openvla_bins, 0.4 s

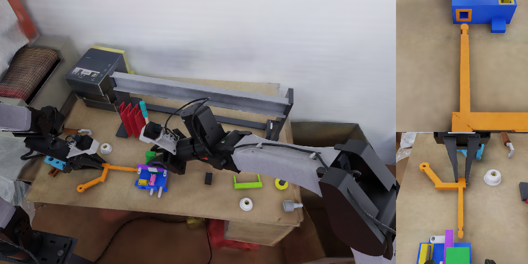R -119 66 651, -86 21 47, 11 -82 57, 37. L -294 98 736, 79 42 44, -11 81 -58, 15. Camera 673, 0 -58 -81

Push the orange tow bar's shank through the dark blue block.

128 128 128 128 128 128 92 128 128 128 128 128 128 1
